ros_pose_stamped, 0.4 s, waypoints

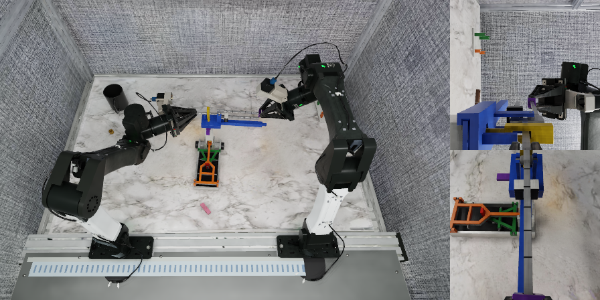R 372 -154 240, 3 77 -64, 100 -4 0, 19. L 380 71 224, 42 -91 -1, -1 -2 100, 8. Camera -144 -15 923, 48 -2 -87, -1 -100 2
right_pose: {position: {x: 0.3721, y: -0.1539, z: 0.2403}, orientation: {x: -0.652, y: -0.628, z: -0.308, w: 0.294}}
right_gripper: {position: 0.0195}
left_pose: {position: {x: 0.3803, y: 0.0714, z: 0.2243}, orientation: {x: 0.695, y: 0.150, z: 0.158, w: 0.685}}
left_gripper: {position: 0.0081}

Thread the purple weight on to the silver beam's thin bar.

right_pose: {position: {x: 0.3725, y: -0.1509, z: 0.2405}, orientation: {x: -0.652, y: -0.628, z: -0.307, w: 0.293}}
right_gripper: {position: 0.0000}
left_pose: {position: {x: 0.3802, y: 0.0715, z: 0.2245}, orientation: {x: 0.694, y: 0.149, z: 0.158, w: 0.686}}
left_gripper: {position: 0.0078}
